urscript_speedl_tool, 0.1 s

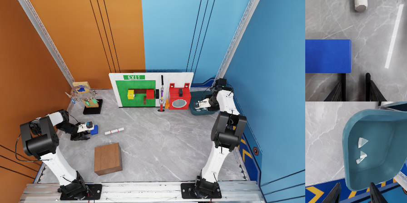R 360 764 587, 3 94 35, -11 -34 93, 45. L -444 870 435, 41 91 7, 23 -2 -97, 43. Camera 888, -1 77 64, 100 1 0

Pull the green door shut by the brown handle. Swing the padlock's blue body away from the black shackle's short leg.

speedl(in_tool([-0.003, 0.005, 0.001, 0.01, -0.02, -0.03]), a=5) # right
rq_move(133) # right
speedl(in_tool([0.000, 0.000, 0.000, 0.00, 0.00, 0.00]), a=5) # left
rq_move(157) # left
